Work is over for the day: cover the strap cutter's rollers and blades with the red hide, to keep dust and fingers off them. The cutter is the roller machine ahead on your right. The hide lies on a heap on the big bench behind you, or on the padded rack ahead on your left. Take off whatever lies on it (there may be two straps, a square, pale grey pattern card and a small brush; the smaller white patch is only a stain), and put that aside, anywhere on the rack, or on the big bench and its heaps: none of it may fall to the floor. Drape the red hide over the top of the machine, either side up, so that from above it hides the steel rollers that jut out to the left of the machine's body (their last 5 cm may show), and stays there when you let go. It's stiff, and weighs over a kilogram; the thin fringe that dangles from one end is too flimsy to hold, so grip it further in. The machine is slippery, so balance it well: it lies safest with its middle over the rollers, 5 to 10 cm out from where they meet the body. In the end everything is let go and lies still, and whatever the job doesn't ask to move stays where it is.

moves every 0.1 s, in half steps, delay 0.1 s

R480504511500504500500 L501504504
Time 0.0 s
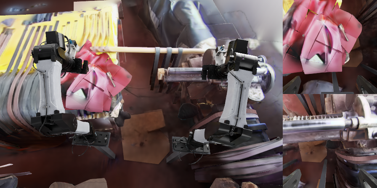C559 R591652363505589546600498494095 L424652373501589545600502493094

R457508523502508500500 L501506508500498500500
R407514540507514503495 L504516522498494498500
R376518549511524504495 L506524534498490498500
R353514545520534509493 L508536547496484499491
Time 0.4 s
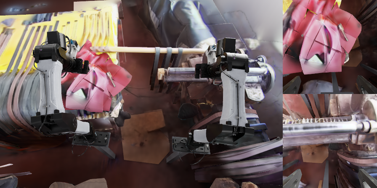C559 R576654368503588547600498497091 L425654374501590544600502493094

R350506539529542513500 L509544553496480499491
R351500521534548521494 L511544557498476498491
R352494510539548526500 L512544559500474498495
R353490492540546536494 L514544559502472500493
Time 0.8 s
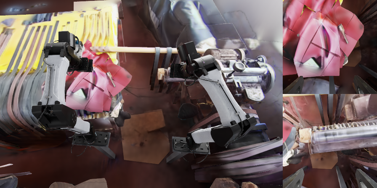C559 R546656369501582557599506490083 L428662381499592539600501500082

R355488482541544542495 L514546559502472500495
R363498482536540549493 L515548554502472500493
R369506491533538553500 L517548554504472501495
R377534518523536555494 L520550549504472501492
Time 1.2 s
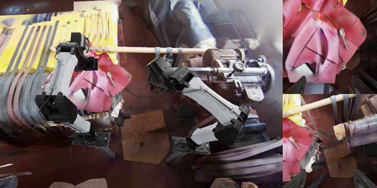C559 R521657363491572569594528483075 L432671389495593537599501510074

R377552539518532558500 L522550549504472501494
R378574559512528561494 L522552547506472501492
R375584565509524563500 L522552545506472501495
R375592563507518568493 L525554540507472503493
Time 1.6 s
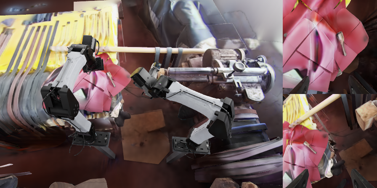C559 R503672369485567573583549472068 L437680394491593536598501519064

R370596558506514574495 L527552540507472503495
R378604549503510581494 L528554536509472503493
R384606544502510585500 L528556532509472503495
R398604533503508589494 L527556528509472503493
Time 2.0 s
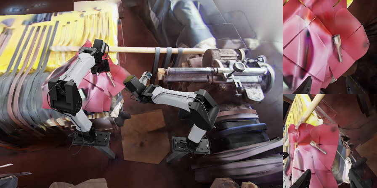C559 R487695375470562573563570466061 L443689399487592536596502529056

R407596526503506593495 L527554528511472504495
R422580519507504590495 L524552524511474504494
R430564516512504587500 L522548521511474504500
R437546521521506580500 L517540519511476502495
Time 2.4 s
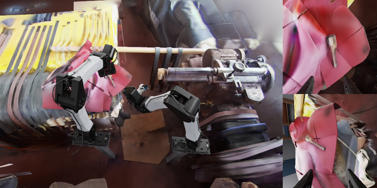C559 R478719376454551573535586462054 L449698401483591537593502537048

R445538521528508570500 L513534516509478503500
R461526519530510558500 L508528513509482503500
R471512511531512550500 L505526507507484503500
R475484510527510542500 L501520504505488505500
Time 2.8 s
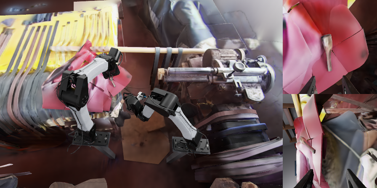C559 R473734378447534578514594469054 L453703403481590539590500543046

R484470511522510535500 L497516505503490506500
R491466510516508526500 L494512503503492506500
R495472507511506516500 L492510501501492504500
R496484503506504509500 L492508499501494504500
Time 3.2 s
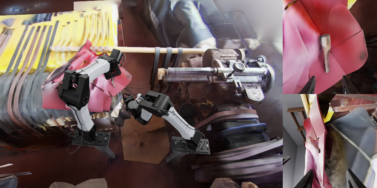C559 R472731379446520582500597476054 L454704403480589540589500545046

R498494500503502506500 L492506499501496504500
L492506499499496504500
L490506500499496504500
L492506499
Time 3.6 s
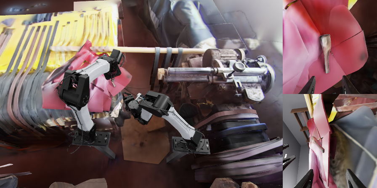C559 R471730379446518582498597477054 L453704403479589540589500546046

R498504498 L494504499
L496502499
hold
hold
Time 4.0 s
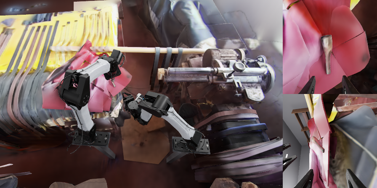C559 R471730379446518583498597478054 L453705403478589540588501547046

hold
L498512502498500502500
L495524505497500505500
L490550514495498509494
L487570522494498513494
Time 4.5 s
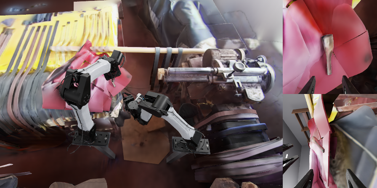C559 R471730379446518583498597478054 L452708403475589538588504547043

L484574527496498513500
L483566529498498511500
L481548532
L479538534506500501500
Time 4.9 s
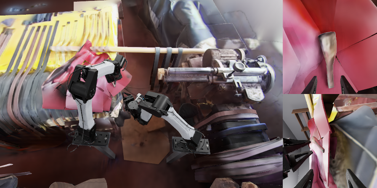C559 R471730379446518583498597478054 L451721406469589533587512548040

L481528530506502499500
L486522523
L492512515504504499491
L490510514504502501491
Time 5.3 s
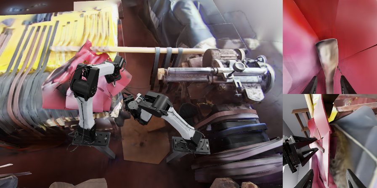C559 R471730379446518583498597478054 L449724409470589534587511549036

L489508510502502502480
L491504508502502502485
L491504508500502500481
L493502505500502500488
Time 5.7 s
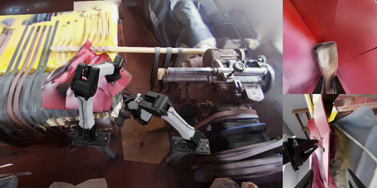C559 R471730379446518583498597478054 L449725409470589535587510549017

L493500505500502500484
L492498503500500500484
L488472500500500500484
L484446499
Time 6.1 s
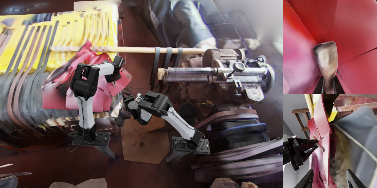C559 R471730379446518583498597478054 L449725409470589535587511548017

L477410496
L473376494
L472354492
L480348491506500497490
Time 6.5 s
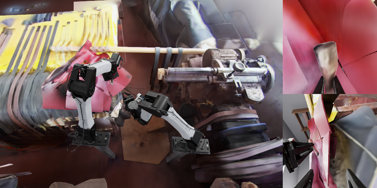C559 R471730379446518583498597478054 L444715409469589534586512549017

L489370486
L491392481
L494420479
L499436482
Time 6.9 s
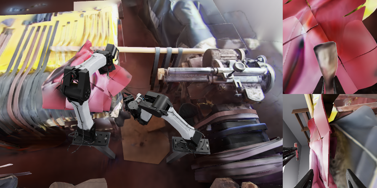C559 R471730379446518583498597478054 L441701409468588534586512549017

L504448487
L507452493505502495490
L510454496507502495490
L510454498509502494490
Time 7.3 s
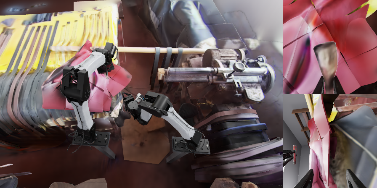C559 R471730379446518583498597478054 L440700408468589532586514548017

L510454500509502494490
L510454500509502494490
L511458502509502494490
L508474501505502495490
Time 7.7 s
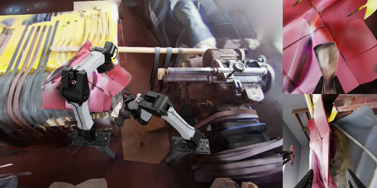C559 R471730379446518583498597478054 L440695408469588535587511549017

L508494499
L506508497
L506508499
L504508499
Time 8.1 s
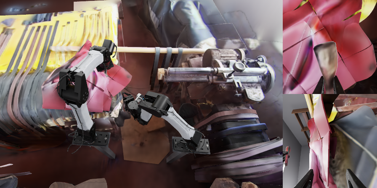C559 R471730379446518583498597478054 L441693408470588536587510548017

L502508502
L500506502
L500506502
L500506502
L500506502
L500506502
L500506502
L500506502
L498504502
hold
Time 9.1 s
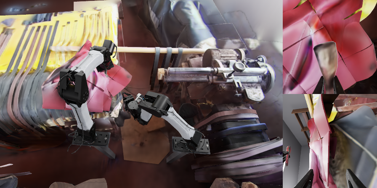C559 R471730379446518583498597478054 L441694408470589535587510548017

hold
hold
R492498503502502502500 L482494503500498498490
R485498507503502504500 L464488504499498494490
R469496511506502509487 L424474505498498486490
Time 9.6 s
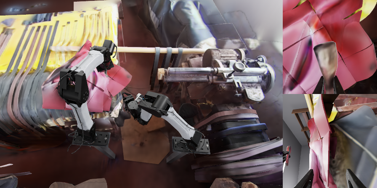C559 R470730380446517583497598478054 L440694408471589535587509548016

R460496515508504513487 L385462501496496478490
R457496521509504515489 L361446493500498474490
R462492527509504515495 L361432483505504471490
R471486535508504513500 L372430475510512476490
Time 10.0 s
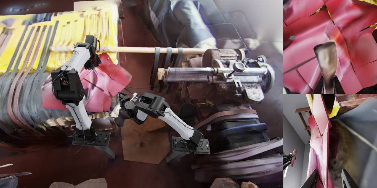C559 R463732382446512583493598481038 L417690409478592531583501555016

R473478543508504513500 L380430475513516482490
R469470548508502513500 L380450485512520496490
R466464554511500514500 L376470496508524509490
R476474553508500511500 L368490498503526518490
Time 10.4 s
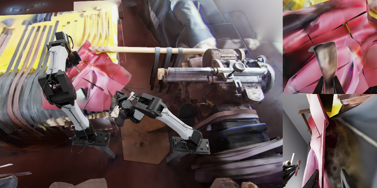C559 R457730387446506584487598484037 L393682406482591537584495554016

R482490550507502505500 L358508501500526522490
R482492550 L351518494496524523490
R478494552504500501500 L348516489496524525490
R479496544502498498494 L350510478496522527490
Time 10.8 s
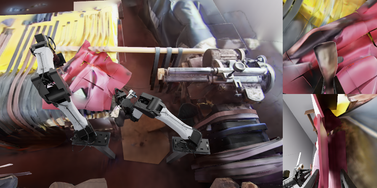C559 R457728390447500585481597488035 L369685404476591535588505547016

R480500538499498494494 L351506472497522529490
R500500500500500500500 L500500500500500500490
R500500500500500500500 L500500500500500500490
R506498499 L524496508
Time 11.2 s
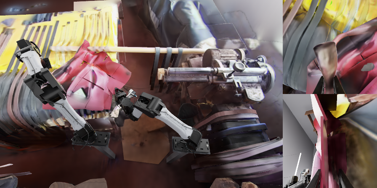C559 R457730391447501585482597487029 L356687401471590533589512544016

R504496499 L501496496
R504496499 L489494486
R504496499 L492494489
R504496499 L497494492
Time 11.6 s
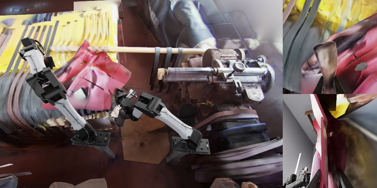C559 R457730391447501585482597487029 L357687402472590534589512543016

R504496499 L499494492
R504496499 L499494492
R504494499 L499494494
R502492502 L501496496
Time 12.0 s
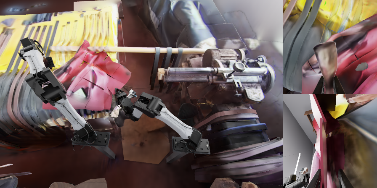C559 R457731390447502585482598487029 L356687402472590533589512544016

R500490502 L503496495
R500488502 L504496497
R500488502 L504494497
R500490502 L502492500
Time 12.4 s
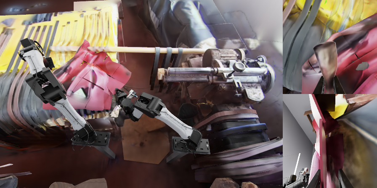C559 R458731390447502585482598487029 L357688401472590533589512544016

R498490502 L502492500
R498492502 L500496500
R498492502
R498492502
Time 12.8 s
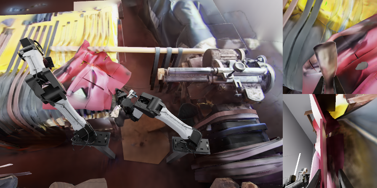C559 R458730390447502585482598487029 L357686401471590534589512544016

R498492502
R498492502
R498492500
R498492500
R498492500
R498494502
R500496502
